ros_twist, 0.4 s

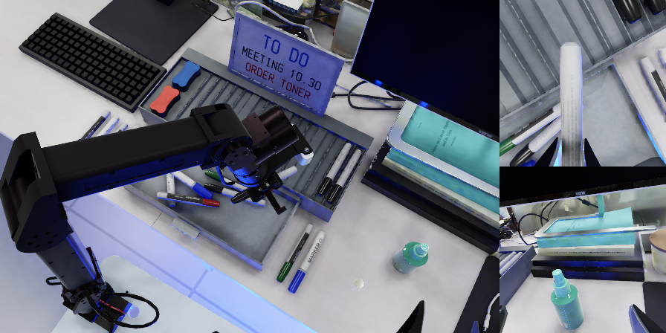R 241 -256 164, 98 19 -8, 18 -97 -17, 88. L 323 107 124, 24 -15 -96, -53 -85 0, 14. Camera 25 -26 867, 38 21 -90, 48 -88 0

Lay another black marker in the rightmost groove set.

right_twist: {linear: {x: 0.000, y: 0.000, z: 0.000}, angular: {x: 0.00, y: 0.00, z: 0.00}}
right_gripper: {position: 0.088}
left_twist: {linear: {x: 0.107, y: -0.077, z: -0.008}, angular: {x: -0.02, y: -0.02, z: 0.45}}
left_gripper: {position: 0.000}
